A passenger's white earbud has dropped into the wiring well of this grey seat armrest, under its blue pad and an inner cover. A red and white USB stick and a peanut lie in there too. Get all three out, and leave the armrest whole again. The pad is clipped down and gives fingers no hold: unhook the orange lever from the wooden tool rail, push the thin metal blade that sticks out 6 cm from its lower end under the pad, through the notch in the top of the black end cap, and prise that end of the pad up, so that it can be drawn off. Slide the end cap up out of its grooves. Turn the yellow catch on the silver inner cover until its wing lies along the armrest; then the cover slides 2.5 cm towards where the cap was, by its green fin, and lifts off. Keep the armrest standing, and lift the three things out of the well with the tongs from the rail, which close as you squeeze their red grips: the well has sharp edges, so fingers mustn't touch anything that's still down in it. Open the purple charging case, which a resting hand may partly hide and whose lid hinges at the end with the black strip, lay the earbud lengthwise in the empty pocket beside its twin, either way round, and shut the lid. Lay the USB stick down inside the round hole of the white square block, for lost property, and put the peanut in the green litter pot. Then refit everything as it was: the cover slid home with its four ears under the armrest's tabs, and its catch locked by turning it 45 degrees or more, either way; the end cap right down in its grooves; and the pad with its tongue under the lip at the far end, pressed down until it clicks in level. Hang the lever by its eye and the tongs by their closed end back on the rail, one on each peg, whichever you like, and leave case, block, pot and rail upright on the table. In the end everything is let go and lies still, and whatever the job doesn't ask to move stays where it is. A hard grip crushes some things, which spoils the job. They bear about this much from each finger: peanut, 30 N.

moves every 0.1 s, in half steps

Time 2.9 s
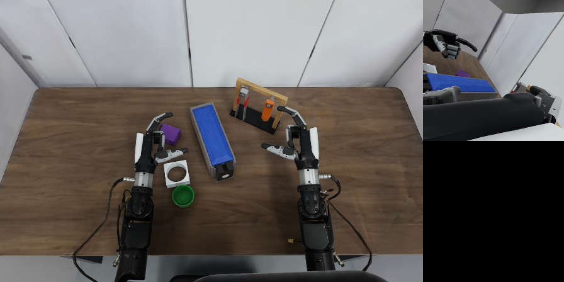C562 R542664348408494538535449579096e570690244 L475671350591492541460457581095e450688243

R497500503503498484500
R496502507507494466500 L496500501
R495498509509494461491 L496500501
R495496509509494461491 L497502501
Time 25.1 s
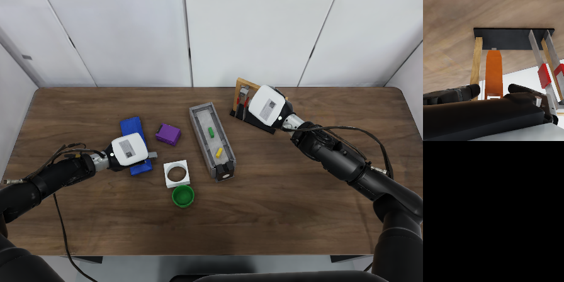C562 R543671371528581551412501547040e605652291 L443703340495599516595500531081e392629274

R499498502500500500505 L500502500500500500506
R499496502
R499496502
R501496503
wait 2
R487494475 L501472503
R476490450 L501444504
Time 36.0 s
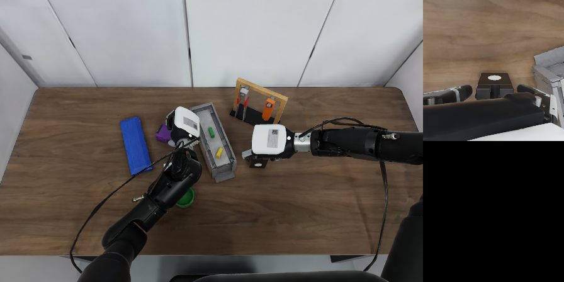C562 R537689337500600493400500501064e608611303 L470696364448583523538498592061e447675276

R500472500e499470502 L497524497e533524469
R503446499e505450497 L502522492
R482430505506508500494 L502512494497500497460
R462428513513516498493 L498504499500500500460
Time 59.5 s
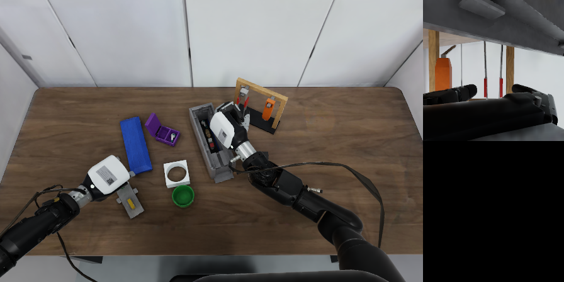C562 R519677372545533583412502548049e579672286 L431700322488597522584498555009e382638242

R508502513499500502492 L499500502500498500519
R517506526499500502492 L497500501500498500519
R520504536500502500488 L498496499500500500512
R520506536501502498489 L498492499499500502508
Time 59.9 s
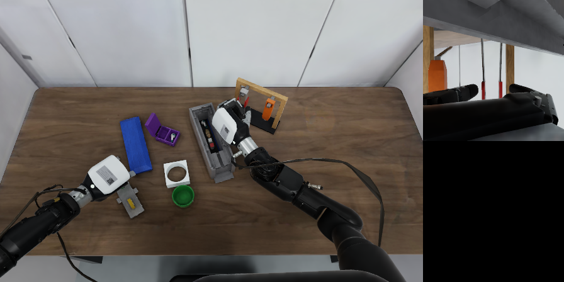C562 R521678377545534583412500547041e579671287 L431700322487597522583498555017e383638243

R513502523 L498490499499498502509
R507502511 L498488499500500500507
R503500505 L500490500501500498505
R503500505e492508493 L500494500
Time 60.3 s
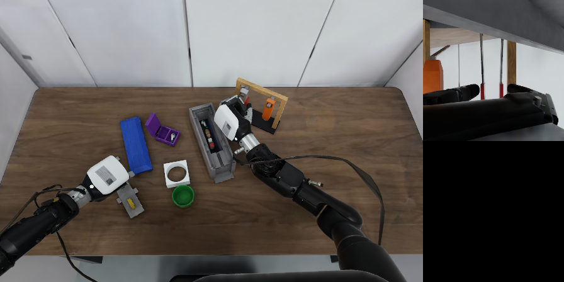C562 R523677379545533583412500548038e578670288 L430700321486597521583500555021e382637242

R503500503500500500489e492508493 L502494501
R504504501498502499489 L502496501
R499512497 L500496500
R499510496 L502496501
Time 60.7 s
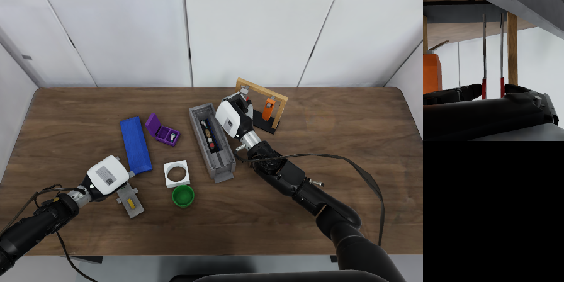C562 R524676380545533583413499548028e578670288 L430700321487597521583500555021e382637242

R499510496 L502496501
R499510496
R499510496
R499510497
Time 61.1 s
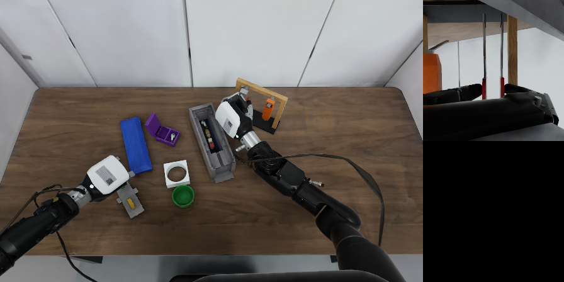C562 R523676380545533583412500548028e578671288 L430700321487597521583499555021e382637242

R501498498
R504486499
R494488481
R481490467
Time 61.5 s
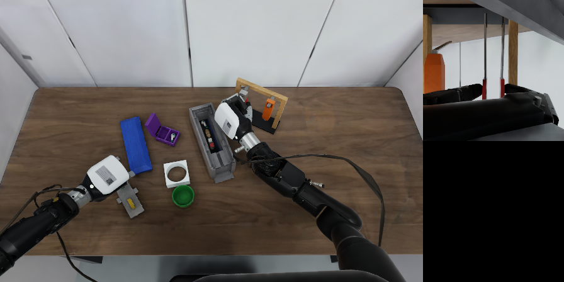C562 R523676378546534582413502549028e578671287 L430699321487597521583499555021e382637242

R474492458
R474492458
R470472463509492497500
R466452468518484491500
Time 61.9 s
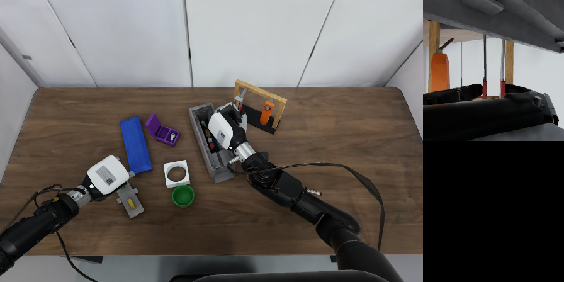C562 R517675370544531584411503546028e579673285 L430699321487597521583499555021e382637242

R465436484520474490500e534466530
R469426498518468489500e543448543
R470418509517466493500
R465414510513462498500
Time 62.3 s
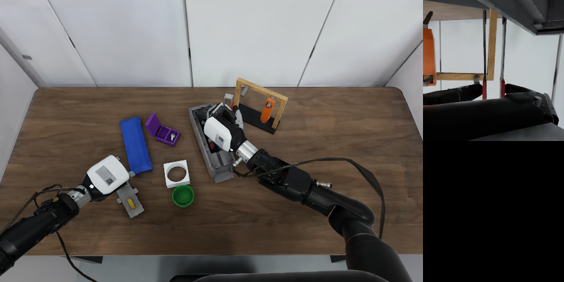C562 R511666368526522594404507526028e585666290 L430699321487597521583499555021e382637242

R467430510502464501500
R471438512495466503500
R472448510491468503500
R475454513486472504500
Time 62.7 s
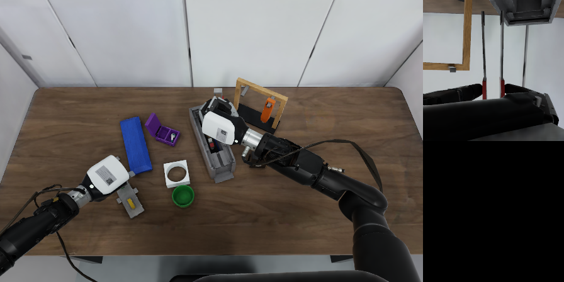C562 R504660368502532595400506500028e589657296 L430699321487597521583499555021e382637242

R479468514480476502500
R479470514480478502500
R481474513479480501500
R481478513477480501500
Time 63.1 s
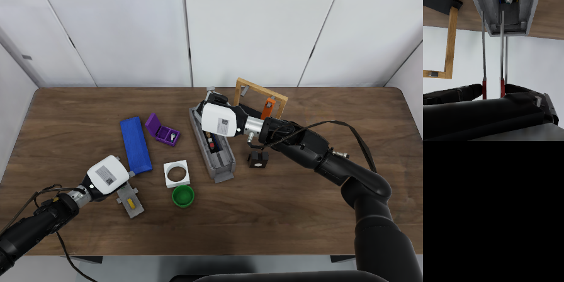C562 R500661368487550585402504483028e588650302 L430699321487597521583499555021e382637242

R483482513475482498500e491434539
R482484515475484498500e488428542
R482488515477484495500
R481496513475486494500
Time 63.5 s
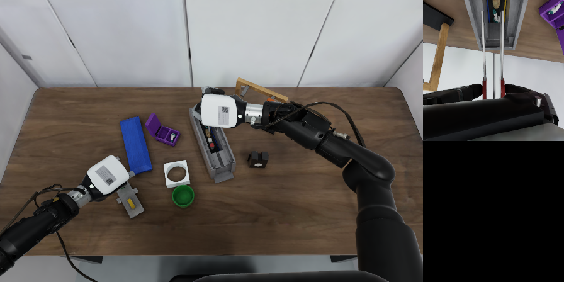C562 R497663369480568570404501471028e586640308 L430699321487597521583499555021e382637242

R487502513484492497500
R490504511e486468517
R495508509e496470513
R499504508
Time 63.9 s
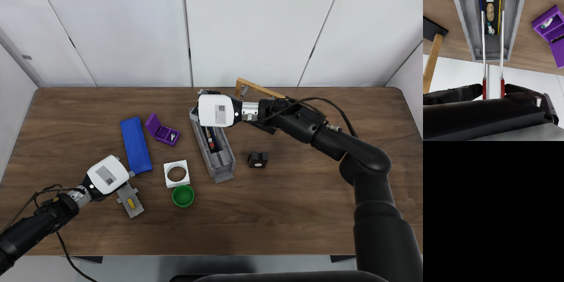C562 R495668368478573564405501467028e583636310 L430699321487597521583499555021e382637242

R499498508504500499500
R499494510
R497494510e495480509
R498496508503500503500e495478509
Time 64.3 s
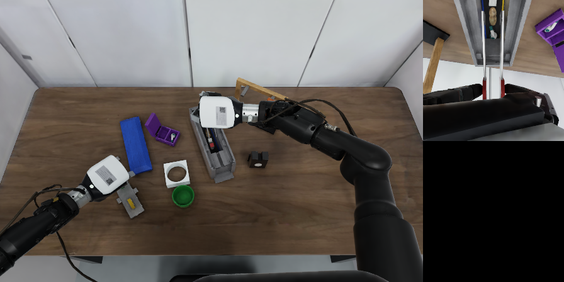C562 R496670369479574564405500468028e582636311 L430699321487597521583499555021e382637242

R498494508
R497486510
R495478509
R495476509
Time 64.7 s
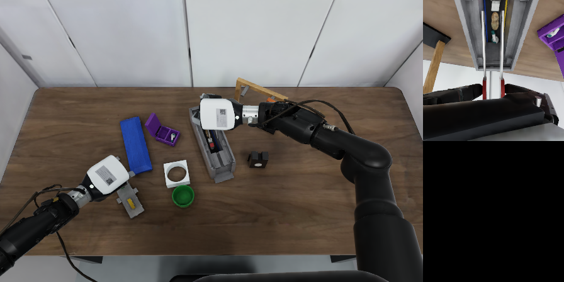C562 R497672369480574564405502467028e582635311 L430699321487597521583499555021e382637242

R495476509
R495476509
R496482505
R497490503
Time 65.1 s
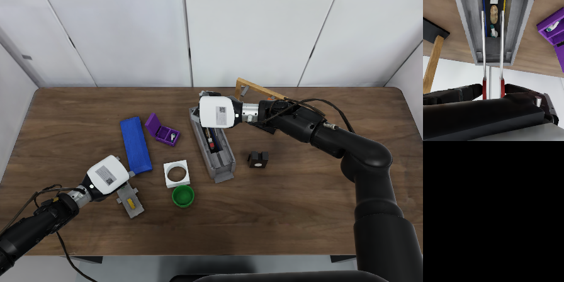C562 R496670370479573565405501468028e582634311 L430699321487597521583499555021e382637242

R499496502
hold
hold
hold
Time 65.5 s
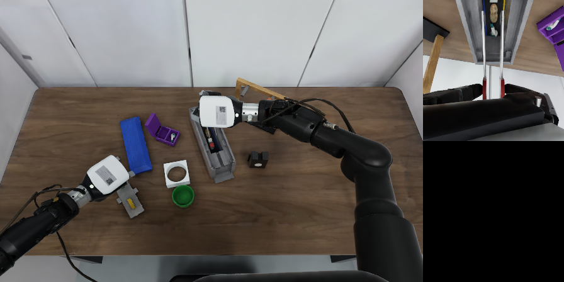C562 R496670370479573565405501468028e582634312 L430699321487597521583499555021e382637242

hold
hold
hold
hold
